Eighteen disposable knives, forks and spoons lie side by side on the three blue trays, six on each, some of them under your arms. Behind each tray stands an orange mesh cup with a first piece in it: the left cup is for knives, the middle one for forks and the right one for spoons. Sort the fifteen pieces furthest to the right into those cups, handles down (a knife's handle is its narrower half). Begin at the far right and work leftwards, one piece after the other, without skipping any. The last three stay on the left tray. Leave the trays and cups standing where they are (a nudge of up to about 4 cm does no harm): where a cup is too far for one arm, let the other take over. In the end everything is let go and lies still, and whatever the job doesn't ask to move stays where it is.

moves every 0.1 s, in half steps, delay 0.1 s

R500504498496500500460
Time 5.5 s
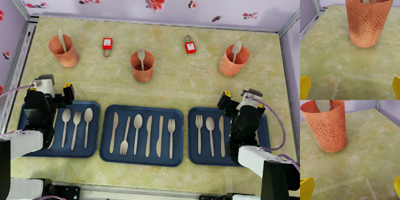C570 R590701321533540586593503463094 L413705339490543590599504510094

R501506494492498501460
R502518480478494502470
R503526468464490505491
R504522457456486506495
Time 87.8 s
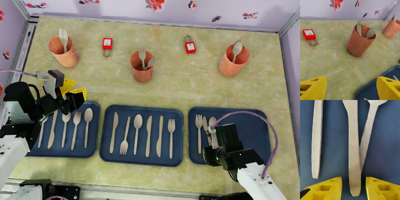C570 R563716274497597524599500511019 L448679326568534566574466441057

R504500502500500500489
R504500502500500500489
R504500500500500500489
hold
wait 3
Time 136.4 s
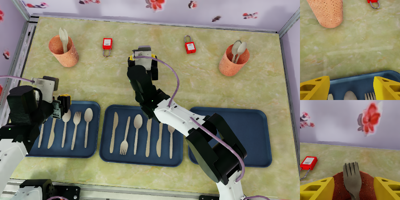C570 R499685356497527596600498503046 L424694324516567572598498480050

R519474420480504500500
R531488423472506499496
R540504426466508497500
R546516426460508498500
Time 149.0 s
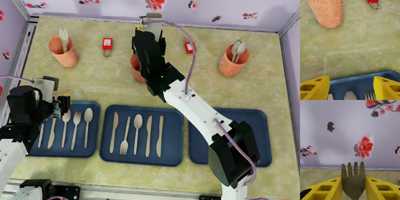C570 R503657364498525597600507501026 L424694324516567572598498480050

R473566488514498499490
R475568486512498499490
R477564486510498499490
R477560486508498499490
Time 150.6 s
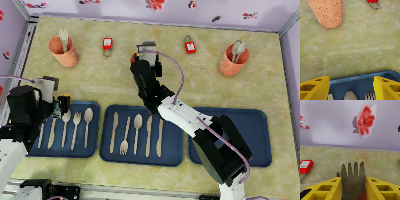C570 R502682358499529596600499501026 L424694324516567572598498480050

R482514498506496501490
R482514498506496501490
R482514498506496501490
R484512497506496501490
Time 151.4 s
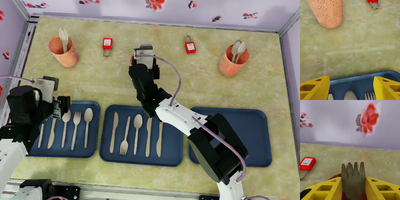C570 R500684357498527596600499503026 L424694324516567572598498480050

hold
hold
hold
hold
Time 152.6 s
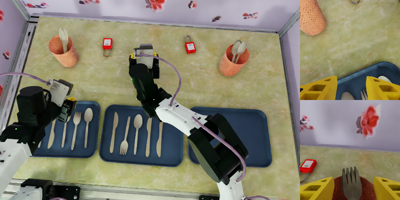C570 R500683357497525597600499503046 L433696322522569569589514457033

R504478457496500498500 L533514467498546540500
R507462439 L533512467500546540500
R520454428492498501500 L535508469500546540500
R536450427490496503500 L540504470501548538500
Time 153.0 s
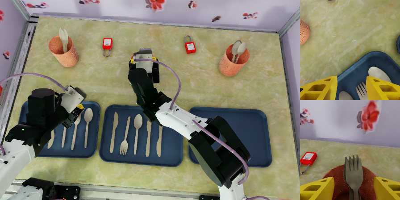C570 R500685352497529596600496504046 L439698318524574563574528438033

R557456437488496505500 L544502472501548536500
R563466442486494505500 L544498476501548536500
R566480450484492505500 L546496478501548536500
R570490456482490506500 L546500478501548536500
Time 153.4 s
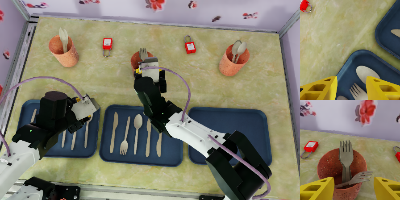C570 R506683341494536593600495508046 L447699314527577558551540423033

R577492461484492505500 L544506474499548536500
R575490461484492505500 L542508472499548536500
R571488461486492505500 L542506474499548536500
R569490460486492505500 L542506474499548536500
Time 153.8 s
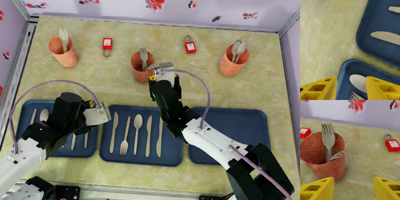C570 R518685335493545589599495511046 L455700310529581552524547415033

R571492460488492503500 L542506474499548536500
R571496460488492501500 L540506474499548538500
R569496460488490501500 L538508473499548538500
R569496460488490501500 L538508473499548538500
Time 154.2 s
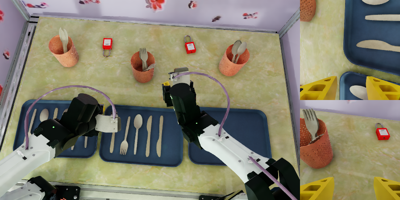C570 R529687330492552585599497512046 L464701307528584546495549413033

R566498458488488501500 L536508471499548538500
R566500458488488501500 L536508471499548538500
R564502456488488501500 L536508471499548538500
R564502456488488501500 L533510469499548538500
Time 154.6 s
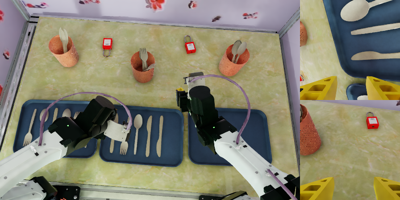C570 R541689325490558581599498513046 L472702303526588541467548419033

R562502454488488501500 L531510469499548538500
R562502456490488501500 L529510469500548540500
R562502456490488501500 L529510469500548540500
R562504456490488501500 L529510469500548540500
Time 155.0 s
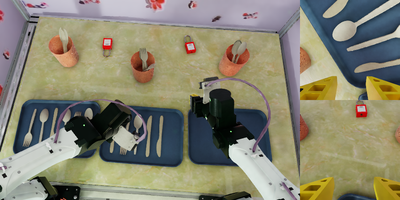C570 R553691320490563577599499514046 L480703300522590537442543431033

R561500458492492501500 L527512467500550540500
R561500458494494501500 L525512468500550542500
R561496466498500500500 L525512468500550542500
R566492472500506502500 L525512468502550542500
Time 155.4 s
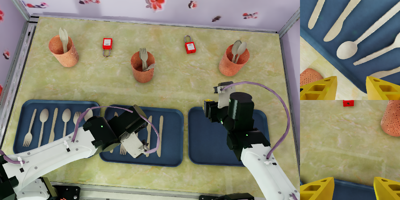C570 R565692316492567574599499512046 L488704296518592535422535448033

R552488479502506502500 L523512466502550544500
R539486484504506502500 L521512466502550544500
R515486487 L515512469500550546500
R505486490 L509512471500550546500
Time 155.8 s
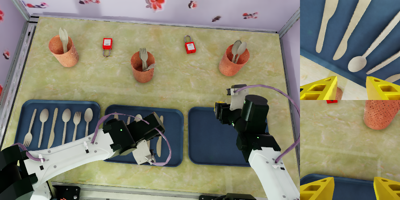C570 R573693314496568573600499506046 L496705293514593534409525467033

R499484490504496502500 L515512469500550546500
R499484490504496502500 L519514466502550546500
R499484490506496501500 L507512471501538538500
R499484492506496501500 L502512478501528530500
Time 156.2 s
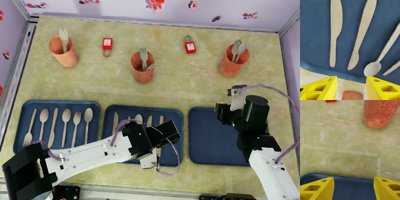C570 R574693313497568573600499505046 L504706289509594534401512493033

R499486494504496502500 L498510482498520526500
R500494496 L505508484498518522500
L504510482500516520500
L494510482498512520500
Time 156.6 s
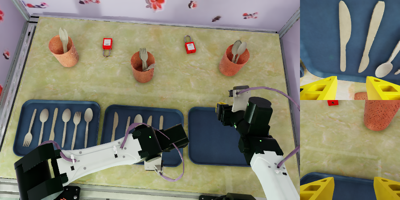C570 R574691313495567574600500507046 L509706288508594534400508503033

L493510485498510520500
L493510487498508518500
L493510485500508518500
L493512485499508516500
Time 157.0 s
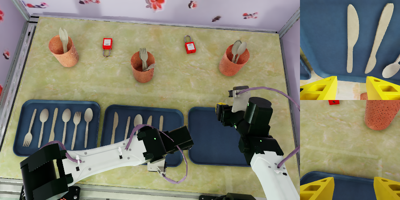C570 R574691312494567574600500508046 L512706287508594534400507506033

L491512485499506516500
L487510489497506516500
L485508491497504516500
L483508491497504516500
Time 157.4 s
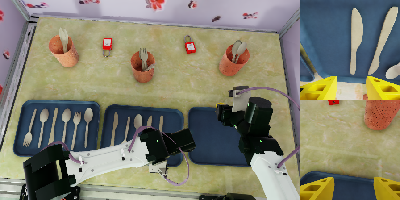C570 R574691312494567574600500507046 L514706286509593534401507507033

L479510490497504516500
L477512490498504518500
L477512490498504518500
L479510490497504516500
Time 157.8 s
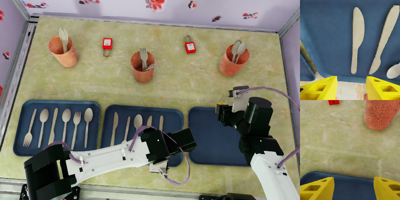C570 R574691312494567574600500507046 L514706286508594534400506508033

L481506492499502512500
L488502495499500508500
L492500499
hold
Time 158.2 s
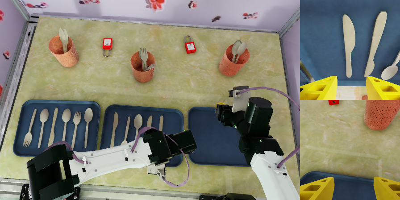C570 R574691312494567574600500507046 L511708285503594533400500509033

hold
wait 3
L502518496490498499500
L503536490480498500500
L505552488474498500500
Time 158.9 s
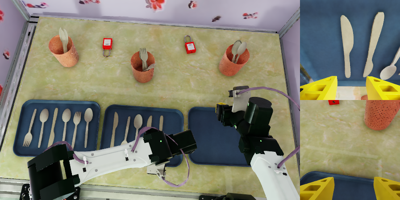C570 R574691312494567574600500507046 L511708284502594533400498509033

L507556485470498501500
L507546491472496497500
L510536497479496494500
L512526497485498491500
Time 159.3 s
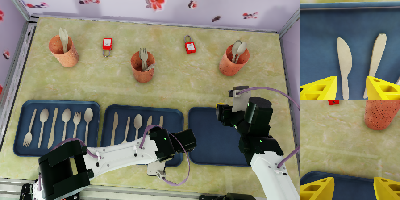C570 R574691312494567574600500507046 L510717282497597523400495508033

L514518499491500491500
L514518501493500491500
L510520501493500493500
L508524501493500493500
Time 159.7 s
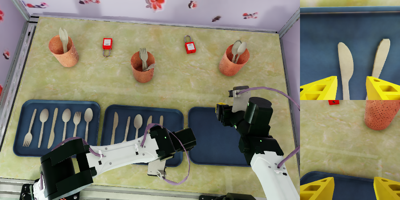C570 R574691312494567574600500507046 L510718282498598520400496508033

L506524501493500493500
L504524500493498495500
L500528500493498495500
L498530498494498497500
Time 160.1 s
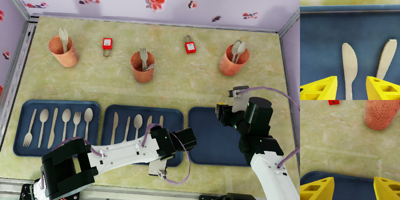C570 R574691312494567574600500507046 L512719282499598520400497509033

L498530498494498497500
L498526498494498497500
L498522498493498495500
L496520498493498495500
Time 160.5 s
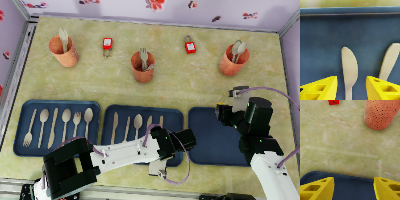C570 R574691312494567574600500507046 L512721282499598520400497509033

L498518498493498495500
L500516498493498495500
L500510500494498497500
L502506500
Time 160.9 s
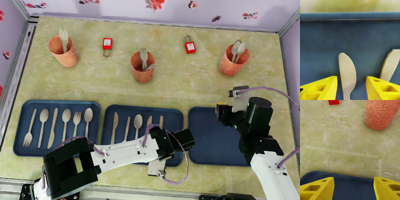C570 R574691312494567574600500507046 L511723282499598519400497508033

L502506500
L502506500
L502506500
L502506500
L502506500
L502506500
L502506500
L502506500
L502506500
L502508500498500498467
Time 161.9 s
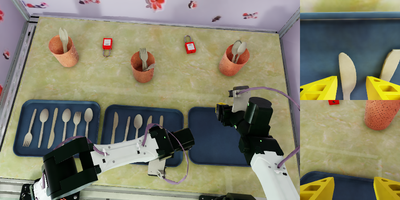C570 R574691312494567574600500507046 L511723282499598518400498508033

L502510500498500498467
L496510500498500500486
L496510500498500500486
L496496500498500500486
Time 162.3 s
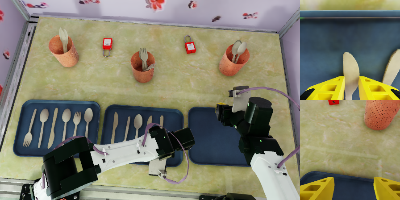C570 R574691312494567574600500507046 L512723282501598518400499508016

L498484500
L498462500
L498440500
L498426500
L500416500
L496428498
L494438499
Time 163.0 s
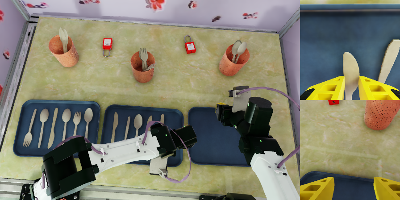C570 R574691312494567574600500507046 L512719282500599517400498508016

L494446499
L498448500
L500448500
L502448502503500494490
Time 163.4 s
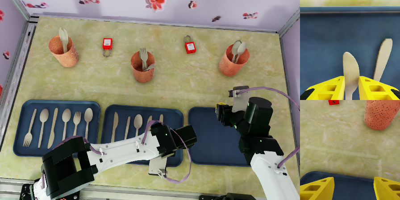C570 R574691312494567574600500507046 L511718281498599516400497508016

L504454502503500494490
L502470502
L498492500
L494506499
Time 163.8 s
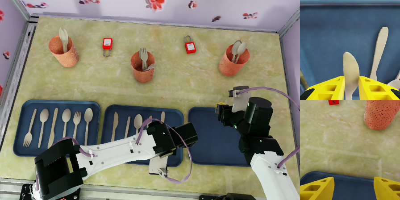C570 R574691312494567574600500507046 L512711282502598518400501508016

L496508498
L498508500
L498508500
L500508500
L498508500
L500508500
L498508500
L498508500
L498506502
L498504504500496500490
L492494521505484490490
L485484537508472479490
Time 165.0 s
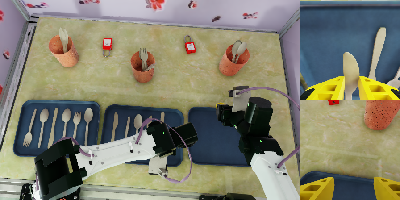C570 R574691312494567574600500507046 L512711282501598517400500508016

L481472554511460469490
L492452565516454458490
L502440568520452452490
L504442568520452452490
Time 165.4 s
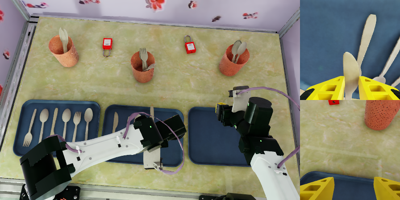C570 R574691312494567574600500507046 L505709288506598520401508491016

L502446570520452452490
L502448572520452452490
L498444572522452452490
L493440575522452452490
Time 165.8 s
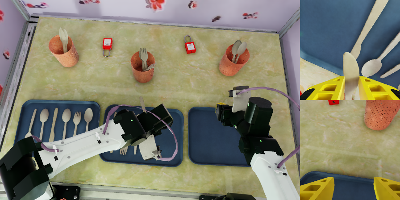C570 R574691312494567574600500507046 L502704296516595528407524471016

L485436576522452452490
L481434578522452452490
L479434576524452452490
L481434574524452452490
